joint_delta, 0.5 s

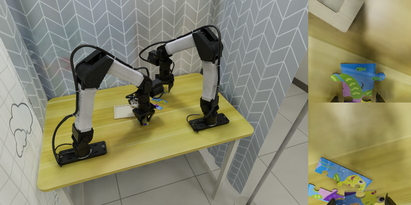R joints 30 99 68 -60 1 47, 259 -160 66, -1 0 -100, -29 -96 1, 49. L joints -72 108 66 -48 0 -97, 103 -1 13, 1 -2 -100, 43 -90 2, 38. Camera -637 188 752, 74 -24 -63, -31 -95 0

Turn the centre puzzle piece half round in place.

R500500500500500500498 L521424502457501567499
